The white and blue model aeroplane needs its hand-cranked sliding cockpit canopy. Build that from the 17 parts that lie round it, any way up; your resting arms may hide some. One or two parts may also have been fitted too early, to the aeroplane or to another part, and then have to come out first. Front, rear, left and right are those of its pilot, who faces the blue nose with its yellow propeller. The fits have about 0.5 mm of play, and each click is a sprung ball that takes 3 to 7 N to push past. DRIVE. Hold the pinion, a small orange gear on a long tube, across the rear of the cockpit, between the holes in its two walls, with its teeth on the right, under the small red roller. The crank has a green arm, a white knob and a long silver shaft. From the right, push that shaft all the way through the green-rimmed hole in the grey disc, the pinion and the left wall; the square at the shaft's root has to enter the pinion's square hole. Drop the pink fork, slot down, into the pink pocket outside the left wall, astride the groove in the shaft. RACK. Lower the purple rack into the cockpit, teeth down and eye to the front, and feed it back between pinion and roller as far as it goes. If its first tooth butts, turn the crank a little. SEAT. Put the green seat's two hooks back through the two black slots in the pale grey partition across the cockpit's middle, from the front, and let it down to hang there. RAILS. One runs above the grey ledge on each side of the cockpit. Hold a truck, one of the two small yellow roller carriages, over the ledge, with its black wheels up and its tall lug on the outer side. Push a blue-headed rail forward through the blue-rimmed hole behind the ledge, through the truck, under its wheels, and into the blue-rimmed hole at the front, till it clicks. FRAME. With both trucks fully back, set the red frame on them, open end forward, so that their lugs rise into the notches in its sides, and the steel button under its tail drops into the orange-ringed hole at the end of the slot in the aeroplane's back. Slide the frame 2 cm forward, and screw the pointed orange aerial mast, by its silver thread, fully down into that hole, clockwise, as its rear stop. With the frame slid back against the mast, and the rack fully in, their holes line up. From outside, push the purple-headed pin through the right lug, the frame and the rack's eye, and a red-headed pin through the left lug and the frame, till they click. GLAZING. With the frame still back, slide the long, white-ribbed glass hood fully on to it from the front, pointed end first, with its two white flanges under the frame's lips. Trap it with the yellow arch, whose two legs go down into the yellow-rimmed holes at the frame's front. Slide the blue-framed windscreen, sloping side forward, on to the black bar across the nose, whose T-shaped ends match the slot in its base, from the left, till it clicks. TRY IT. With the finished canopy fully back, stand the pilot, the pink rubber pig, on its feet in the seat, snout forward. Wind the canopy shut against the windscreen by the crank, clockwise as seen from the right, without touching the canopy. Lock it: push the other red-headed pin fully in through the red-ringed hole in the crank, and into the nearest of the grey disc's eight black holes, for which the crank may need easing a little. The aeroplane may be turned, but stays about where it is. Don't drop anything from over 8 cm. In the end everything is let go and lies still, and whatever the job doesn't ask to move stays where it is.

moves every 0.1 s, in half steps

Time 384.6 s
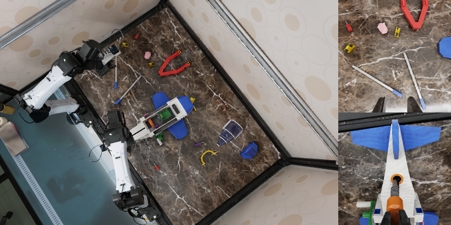C581 R456793265503600500451501587009 L441772350545585527551500414024

R490498507
R489502509
R486500512
R486500512
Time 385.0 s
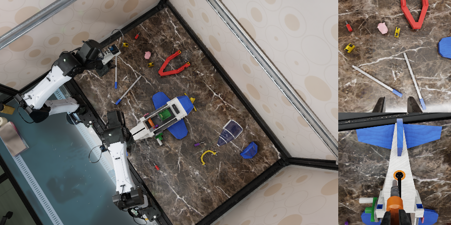C581 R456791264503600499451502587009 L441772350545585527551500414024

R485500514
R486500512
R486500512
R486502512
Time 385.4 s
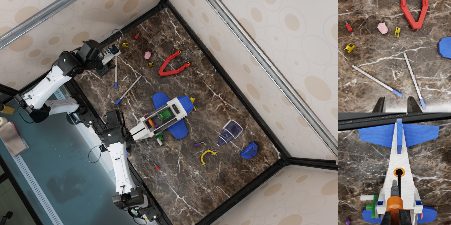C581 R456788264503600499451502587009 L441772350545585527551500414024

R485506514
R485512514
R485514514
R485516514
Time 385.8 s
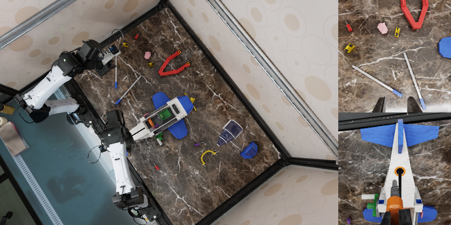C581 R456787264504600499451503587009 L441772350545585527551500414024

R484516516
R486516517
R486516517
R486516517
R486516517
R486516517
R486514517501500506500
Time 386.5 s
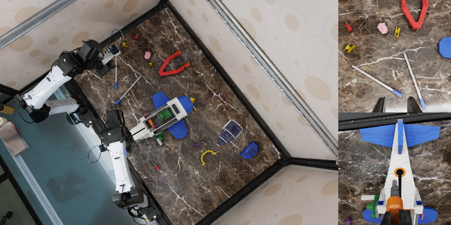C581 R456789265504600498451504587009 L441772350545585527551500414024

R485508514503500507500
R489502509504500505500
R491498506
R492498504
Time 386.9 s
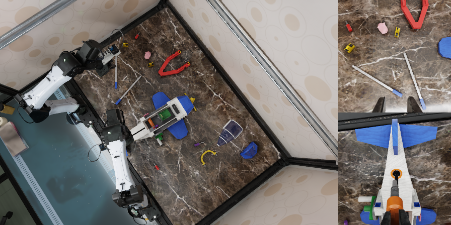C581 R456789266503600498451503587009 L441772350545585527551500414024

R490498503
R490498503
R492498501
R493498500
R493498500
R493498500
R493498500
R493498500
R494498501
R496498499
R496498499
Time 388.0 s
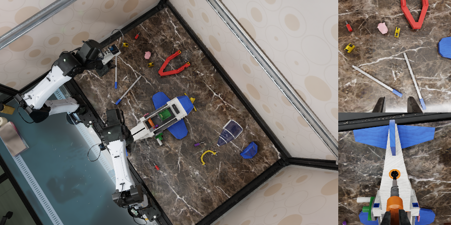C581 R455789266502600499451502587009 L441772350545585527551500414024

R496488499
R496478499
R496442499515500506500
R497414498526500509500
R523408506541520512500
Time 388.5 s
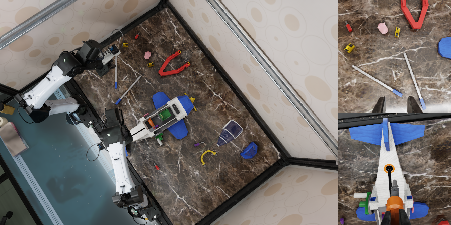C581 R455783268500600506451495587009 L441772350545585527551500414024

R547402517554538517500
R581430531550564519500
R608468545540582519500
R619496553534590522500
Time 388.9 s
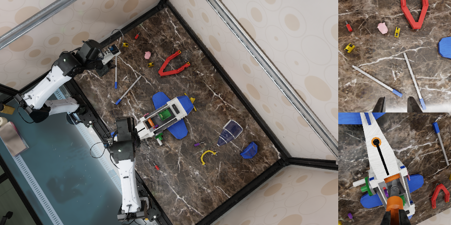C581 R468773270499596527478473594009 L441772350545585527551500414024

R619506553533592523500
R623496541537592524500
R625480535543594523500
R629474526546594521500
